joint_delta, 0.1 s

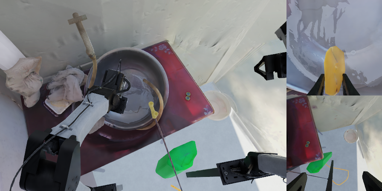R joints -12 77 98 -83 -6 -11, 279 -350 305, 48 1 -87, 1 -100 0, 92. L joints -25 102 66 -37 -4 2, 346 161 47, 29 -6 -96, -43 -90 -8, 32. Camera 36 98 771, 42 -7 -91, -17 -98 0

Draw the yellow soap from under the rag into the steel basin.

L493556492579507529495
